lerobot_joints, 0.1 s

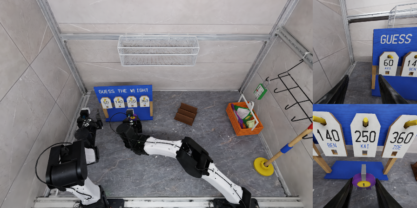R joints 63 146 113 10 56 18, 419 189 123, 97 6 -22, 6 -100 2, 45. L joints 16 94 22 75 8 2, 406 397 193, 99 14 7, 14 -99 -4, 62. Camera -121 65 891, 64 -1 -77, -1 -100 1
{"right_j1.pos": 62.6, "right_j2.pos": 145.6, "right_j3.pos": 112.8, "right_j4.pos": 10.0, "right_j5.pos": 56.4, "right_j6.pos": 17.7, "right_grip.pos": 49, "left_j1.pos": 16.0, "left_j2.pos": 94.1, "left_j3.pos": 22.3, "left_j4.pos": 74.9, "left_j5.pos": 7.8, "left_j6.pos": 2.3, "left_grip.pos": 67}

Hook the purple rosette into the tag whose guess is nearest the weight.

{"right_j1.pos": 61.8, "right_j2.pos": 148.1, "right_j3.pos": 114.6, "right_j4.pos": 13.7, "right_j5.pos": 56.8, "right_j6.pos": 16.6, "right_grip.pos": 0, "left_j1.pos": 15.9, "left_j2.pos": 94.1, "left_j3.pos": 22.3, "left_j4.pos": 74.9, "left_j5.pos": 7.8, "left_j6.pos": 2.3, "left_grip.pos": 66}
